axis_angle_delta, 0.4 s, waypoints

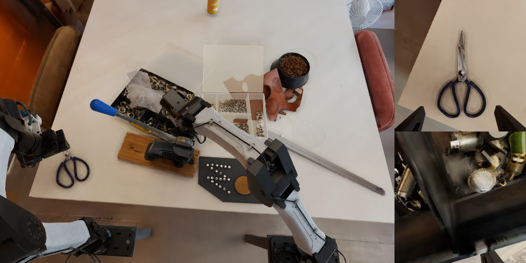R 355 70 15, 13 10 -99, 72 -70 3, 43. L 244 476 92, 11 8 -99, 49 -87 -1, 85. Camera 58 25 779, 38 1 -93, 5 -100 1

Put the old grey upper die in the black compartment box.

right position: 0.1 -0.2 -0.2; rotation: -0.72 0.01 -0.70 0.5; gripper: 3.3
left position: 0.0 0.0 0.0; gripper: 8.5
